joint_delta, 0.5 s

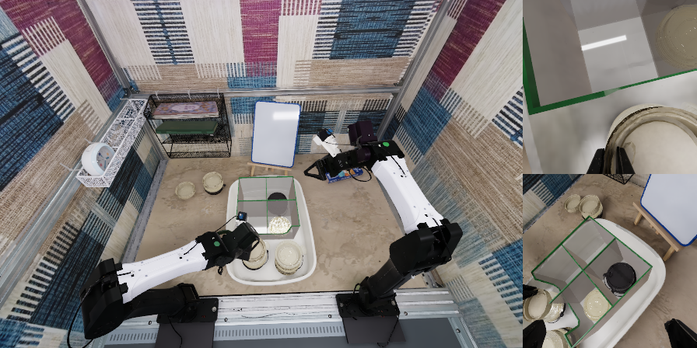R joints 9 93 101 -62 -39 -17, 371 -143 311, 35 69 -64, 69 -64 -32, 92. L joints -57 66 41 -40 -21 -37, 190 121 109, 49 -15 -86, -27 -96 2, 11. Camera -138 43 891, 64 0 -77, -3 -100 -2

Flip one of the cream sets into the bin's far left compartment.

R499508527477501498501 L502506516473504502489
